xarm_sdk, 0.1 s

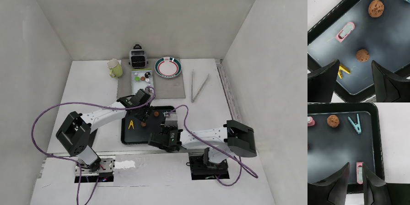R 176 -93 97, 85 -5 -53, -5 -100 2, 22. L 258 48 93, 38 -30 -87, -60 -80 1, 55. Camera -160 4 969, 50 -2 -87, -3 -100 1
right.set_servo_cartesian([175.8, -93.5, 97.2, 177.7, -58.2, -0.7])
right.set_gripper_position(214)
left.set_servo_cartesian([258.3, 47.8, 93.4, 179.1, -29.2, -36.1])
left.set_gripper_position(539)

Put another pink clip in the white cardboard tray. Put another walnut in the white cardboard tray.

right.set_servo_cartesian([158.7, -100.4, 89.1, 178.9, -59.0, -1.6])
right.set_gripper_position(205)
left.set_servo_cartesian([245.4, 50.4, 91.1, 180.2, -29.6, -30.6])
left.set_gripper_position(544)
